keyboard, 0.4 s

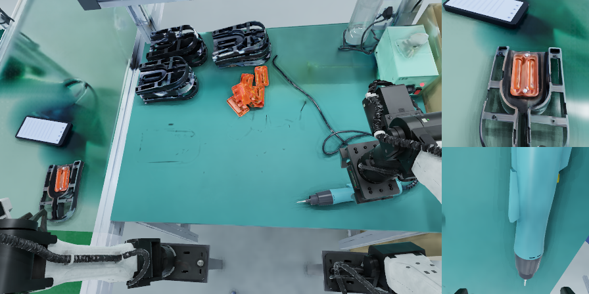R 190 604 166, -15 99 4, 16 6 -99, 62. L -536 625 113, -16 53 83, 98 1 18, 33. Camera 702, -13 91 39, 99 14 0

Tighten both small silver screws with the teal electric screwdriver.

R> f3 s1 L> d1 f4 w1
